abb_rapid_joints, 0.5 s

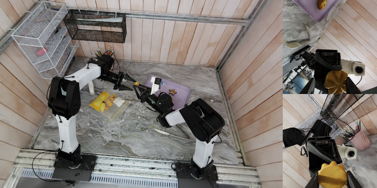R joints 37 111 41 79 -14 43, 365 22 199, 62 77 15, 65 -40 -65, 41. L joints -13 119 95 -52 73 -55, 376 50 191, -15 -95 -29, 60 -32 73, 46. Camera -113 -22 842, 56 2 -83, 7 -100 2
T_ROB_R: MoveAbsJ [37.0,110.8,41.0,78.6,-14.5,42.5], vmax, fine, tool0;
T_ROB_R: g_MoveTo 40.8;
T_ROB_L: MoveAbsJ [-13.4,118.8,94.8,-51.7,73.3,-55.1], vmax, fine, tool0;
T_ROB_L: g_MoveTo 46.0;

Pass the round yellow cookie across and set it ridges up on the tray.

T_ROB_R: MoveAbsJ [37.1,110.7,41.0,78.2,-14.7,42.7], vmax, fine, tool0;
T_ROB_R: g_MoveTo 38.6;
T_ROB_L: MoveAbsJ [-14.4,116.6,93.6,-50.1,72.4,-55.7], vmax, fine, tool0;
T_ROB_L: g_MoveTo 35.1;
